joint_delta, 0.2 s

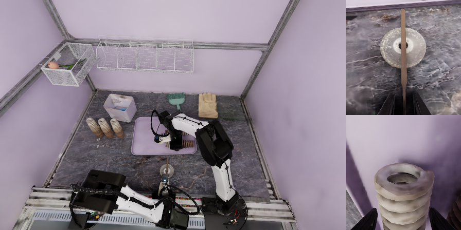R joints 39 120 87 -61 6 -56, 301 -80 28, 0 -12 -99, 100 7 -1, 69. L joints -100 118 67 -47 -47 -101, 67 -29 15, 72 -1 -69, -3 -100 -1, 24. Camera -107 -62 824, 62 1 -79, 4 -100 1

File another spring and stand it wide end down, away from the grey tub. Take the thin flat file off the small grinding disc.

R500500500500499500460 L500500499501500500476
